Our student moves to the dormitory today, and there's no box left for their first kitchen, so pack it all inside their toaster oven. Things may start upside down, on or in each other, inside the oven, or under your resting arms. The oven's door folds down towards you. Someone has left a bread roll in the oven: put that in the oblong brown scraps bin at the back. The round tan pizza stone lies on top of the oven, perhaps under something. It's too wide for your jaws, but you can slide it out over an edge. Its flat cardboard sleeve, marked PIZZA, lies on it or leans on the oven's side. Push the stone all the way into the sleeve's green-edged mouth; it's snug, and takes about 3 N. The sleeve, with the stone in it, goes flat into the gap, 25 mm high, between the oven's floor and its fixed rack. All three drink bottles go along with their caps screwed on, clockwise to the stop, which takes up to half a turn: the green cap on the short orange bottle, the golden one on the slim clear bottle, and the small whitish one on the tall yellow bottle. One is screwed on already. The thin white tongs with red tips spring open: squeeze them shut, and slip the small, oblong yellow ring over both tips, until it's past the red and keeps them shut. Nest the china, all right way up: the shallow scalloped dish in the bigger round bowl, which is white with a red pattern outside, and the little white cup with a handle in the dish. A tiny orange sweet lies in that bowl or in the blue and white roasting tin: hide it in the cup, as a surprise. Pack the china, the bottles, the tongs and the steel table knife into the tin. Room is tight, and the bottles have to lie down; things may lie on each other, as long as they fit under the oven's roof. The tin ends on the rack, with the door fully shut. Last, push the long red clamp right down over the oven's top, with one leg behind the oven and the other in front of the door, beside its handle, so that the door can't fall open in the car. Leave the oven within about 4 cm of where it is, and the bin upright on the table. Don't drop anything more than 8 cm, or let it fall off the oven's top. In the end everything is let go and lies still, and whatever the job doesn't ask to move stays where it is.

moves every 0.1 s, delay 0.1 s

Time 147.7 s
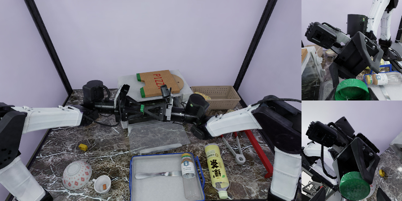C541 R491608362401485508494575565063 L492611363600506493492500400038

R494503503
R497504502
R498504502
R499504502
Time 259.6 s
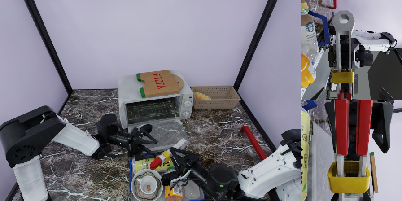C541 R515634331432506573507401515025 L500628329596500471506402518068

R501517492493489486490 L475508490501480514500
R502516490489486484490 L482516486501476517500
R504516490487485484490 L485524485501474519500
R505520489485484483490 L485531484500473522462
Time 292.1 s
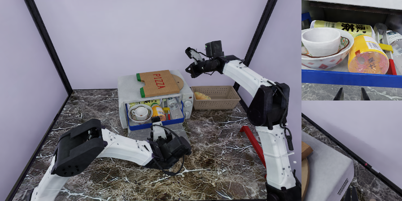C541 R546614444446552565575497566000 L504646368484516597598487518022

R455483482503480510500 L490511490498501512500
R456484482503481510500 L489512490497501512500
R458485482503482510500 L491510490497501511500
R463492482501483509500 L494506492498501508500
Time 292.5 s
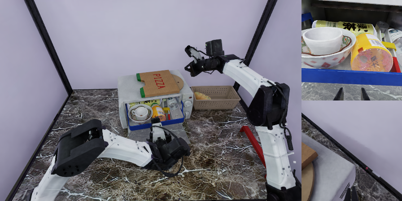C541 R542610443441548565573496569000 L502648368483516597598493519022

R470497483499486507500 L496502494499501506500
R482501487497489505500 L498501496499500503500
R491504490496492504500 L501498496
R495505493497494503500 L503496497
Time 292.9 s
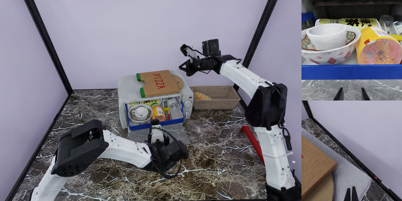C541 R535608440433544560566498575000 L500650367481517597598501519022

R498506495497496502500 L505494499
R501506497497498501500 L505493501501500496500
R503505499 L505493502502500496500
R503504501 L503495502501500497500
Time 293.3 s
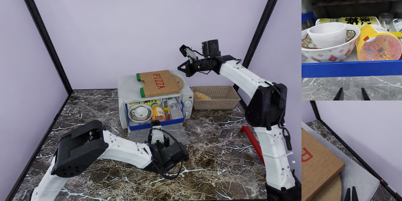C541 R534608438429543556562501578000 L500649366482517597598501518022

R503504501 L502496502501500497500
R503504501 L502497501
R502504501 L502497501
R502503501 L501497501
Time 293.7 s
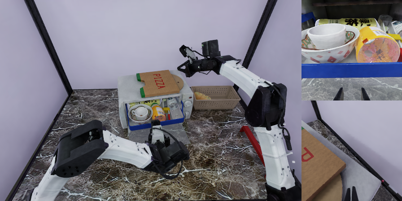C541 R534608438429544556562501578000 L501649366482516597598499518022

R502503501 L500498501
R502501501
R502499501
R502498501
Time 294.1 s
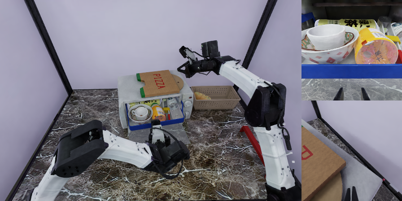C541 R534610438430545555562502578000 L501649366482516597598497518022

R502496501
R501496501
R501496501
R501496501
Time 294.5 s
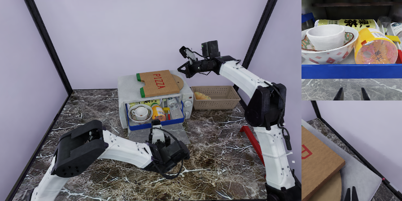C541 R534610438430545555563502578000 L501649366482516597598498518022

R500496500
R500496500 L501498510500501497500
R500496500 L502497519501501494500
R500496500 L500498528501502495500
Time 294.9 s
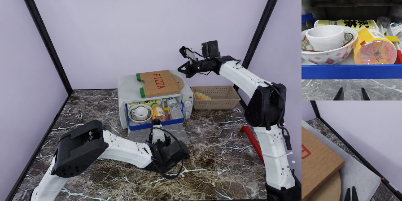C541 R534610439430545556563502578000 L502647367483515597598496518022

R500496500 L495502535499501498500
R499499501502500500500 L493505537
R499502502503500500500 L495506536498503502500
R499506502 L494508537498503502500
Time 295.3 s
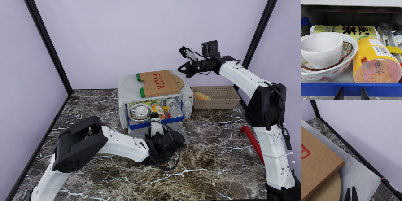C541 R534610439430545556563502578000 L501645376483515597598494519022

R499509502 L492511536498502503500
R499508501 L493514531498502503500
R499503501503500501500 L495517526497502503500
R499501500504500501500 L497519522497502503500
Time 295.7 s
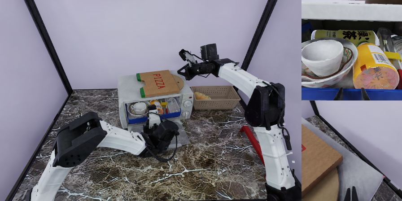C541 R534615439431546555563502577000 L498643384482514597598494519022

R499500500503500501500 L498521520497502503500
R500498499503500501500 L498522520497502503500
R500496498 L498522518497502503500
R500499497 L498522519497502503500
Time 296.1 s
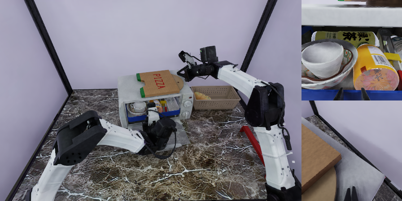C541 R534616440431545556563501577000 L498643387482514597598495518022

R501502496 L498521519497501503500
R501505495500500499500 L497522520497501503500
R501505495 L498522518497501503500
R501505495 L498522515496501503500
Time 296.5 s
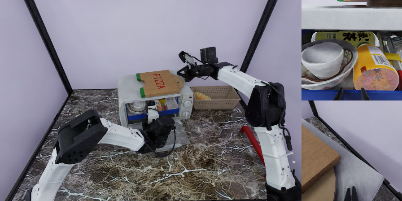C541 R534616440430544557563500577000 L497643389482513597598495519022

R501505495 L499522512496501502500
R501505495 L499522511496502502500
R501505495 L499522510496502502500
R501505495 L499522510497502502500
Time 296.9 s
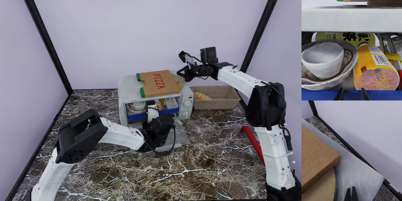C541 R534616440430543557563500577000 L497643390482514597598496519022

R501505495 L499520509497501502500
R501505496 L499515506
R500505497 L500505503
R500505498 L500497502
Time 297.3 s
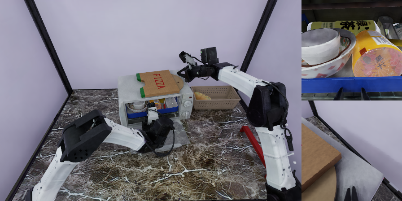C541 R534616439431544557564499577000 L497650392483517597599500517022

R500505499 L499495502
R501505499 L499495502
R501505499 L499495502
R500505499 L499495502
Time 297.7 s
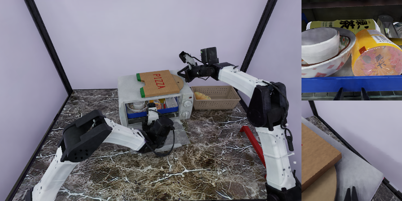C541 R534616439431544557564499577000 L497650392483517597599500517022

R500505499 L499495502
R500505499 L499495502
R500505499 L499495502
R500505499 L499495502
R500504499 L499495502
R500504499 L499494493501499500500
R500504499 L499493484500498501500
R500504499 L499492475500498502500
R501504499 L500490467500498503500
R500504499 L502487455500499505500
R500503500 L504486445499499506500
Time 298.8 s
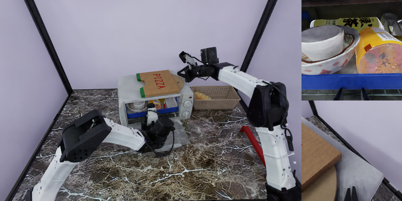C541 R534616439431544557564499577000 L495650390480518596598502520022

R500503500 L509481437501501502500
R500503500 L511477435503501498500
R495500495500501500500 L508471442504502494500
R489498491501501500500 L504467449505504492500
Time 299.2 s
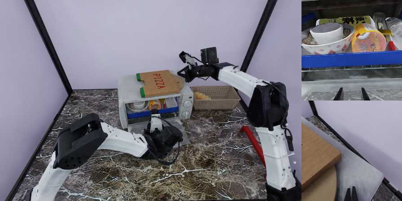C541 R534616439431544557564499577000 L500647375483519597599502517022

R482498484 L490467464504506501500
R473499479 L476471474502509510500
R466500475 L464476483501512522500
R462500474 L463478487499516528500
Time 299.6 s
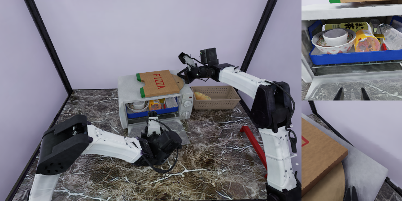C541 R532616434433546559565497576000 L495640368489519598599506510022

R460501473500499503500 L458475493500519533510
R457501471499498504500 L457472496501522535510
R459501472499498504500 L456471497504525538506
R462502474498497504500 L458472497506527540500
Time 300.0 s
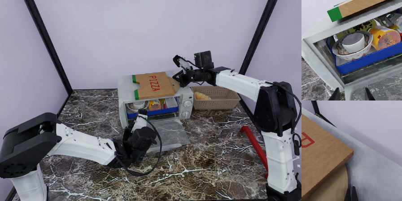C541 R525616427434546560566497575000 L478634369498520598593537495032

R467502478498497504500 L461475497510529541500
R472503481498497503500 L463478496513531542500
R477503485498497503500 L466481496517531542500
R480503487498497503500 L467482496519532541500
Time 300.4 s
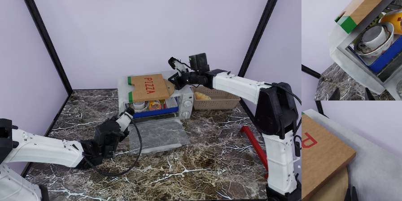C541 R520616424434546560566497575000 L459628372512517598569569480032

R482503489498497503500 L473483496521531538500
R483503489498497503500 L477483494521531535500
R483503490498497503500 L484485492521531531500
R483503489498496503500 L488488490520531528500
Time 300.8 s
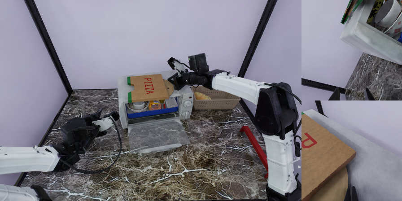C541 R520616423434545560566498575000 L442624376526510596538590481032

R484503490499496503500 L490490490519530526500
R488503492499497502500 L490492490518528525500
R493502496 L488492492517523523500
R498502498 L485492494516518522500
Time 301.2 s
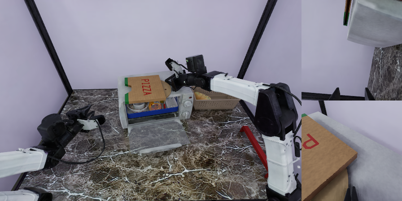C541 R516616421432544558565499576000 L430621379538505592514598488032

R500502500 L498494491512515515500
R500502500 L510496490508513510500
R500502500 L520496489506512505500
R500502500 L519495491505509503500
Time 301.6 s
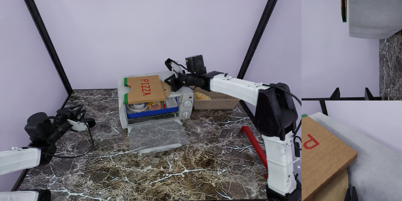C541 R516616421431544558564500577000 L425620379544505589502600494032

R500502501 L516495492504507502500
R501502501 L515496493504506501500
R501502501 L512496494503504500500
R501502501 L509497495503503500500
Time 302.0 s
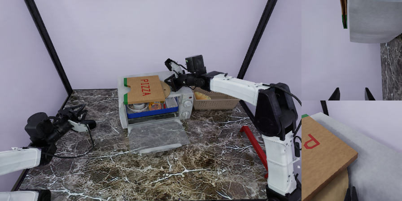C541 R515616421431544557564500577000 L428619378549502587500600497032

R501502502 L504501497
R501502502 L500503498
R501501502 L499506498
R501501502 L499507499
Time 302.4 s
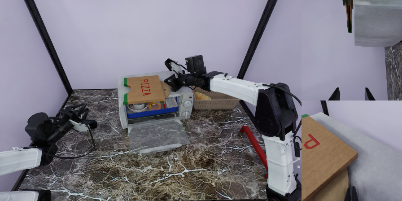C541 R515616420431544557564500577000 L429618378550500587500600500032

R501501502 L499505499
R501501502 L499503500
R501501502
R501501502
R501501502
R501501502
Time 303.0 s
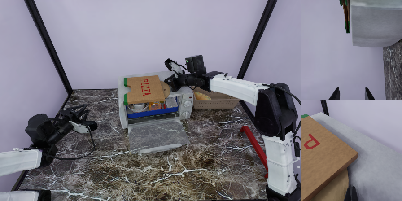C541 R515616420431544557564500577000 L429619377550501587500600499032

R501501502
R502501502
R502501501
R502501501
R497502497500497499500
R492503493499493499500
R487503490499491500500
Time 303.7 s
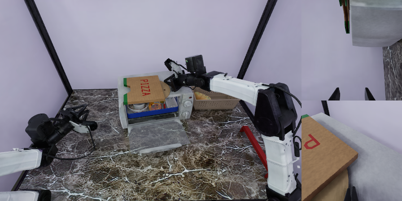C541 R515616420430544556563501578000 L429619377550501587500600499032

R484502488499489500500
R485501488500489499500
R485501488500490499500
R487501489500492499500
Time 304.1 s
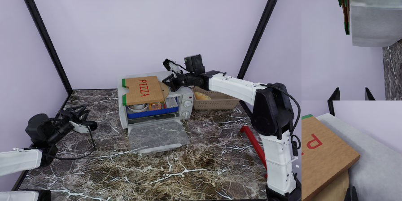C541 R512616420426544551557500582000 L429619377550501587500600499032

R490501490500494499500
R491501490500495499500
R492501491499496499500
R497500493498496499500
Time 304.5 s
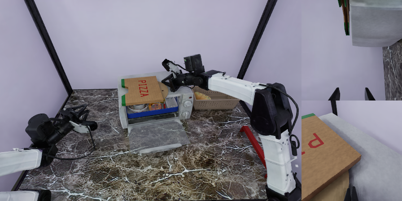C541 R512616419425544550555499583000 L429619377550501587500600499032

R502500496496496498500
R503493497496496498500 L494500501499498500500
R506486498496497498500 L488500503499496500500
R508474501499499499500 L483500504499494500500
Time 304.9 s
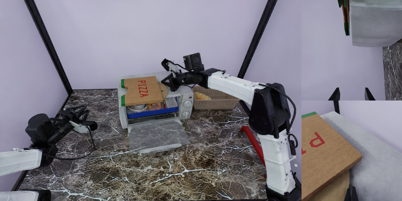C541 R511617419425547546553502585000 L429619377550502587500600498032

R510462504 L478499505500493500500
R511449508507502501500 L477498505500493500500
R512436512513504502500 L477497505501493500500
R509429507521505501500 L485497503501495500500
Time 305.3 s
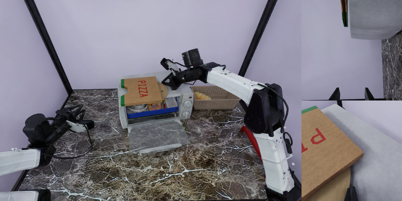C541 R512616417427555540552507585000 L422620379543502590500600497032

R507423503527507499500 L491497502
R505425498531508496500 L496497501
R502420488534508495500 L497497501
R500413482537508494540 L497497501
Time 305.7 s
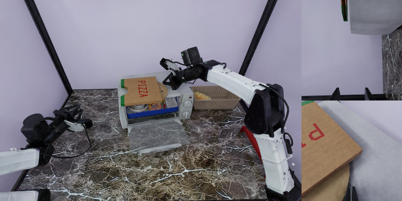C541 R513616415434560546554495584000 L421620379542502591500600497032

R500410481540509495540 L497497501
R498409480542509495540 L497497501
R498411481543510494513 L498497500
R500409484544511495509 L499497500
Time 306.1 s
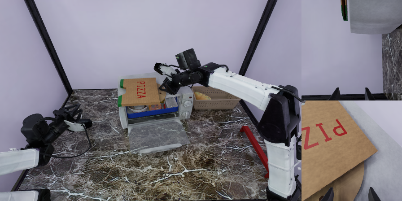C541 R510612402444561556550471582050 L420620379541502591500600497032

R502407485545512496500 L499497500
R502410484544512496500 L500497500
R502412483544513497500 L500497500
R500415483543514498500 L500497500
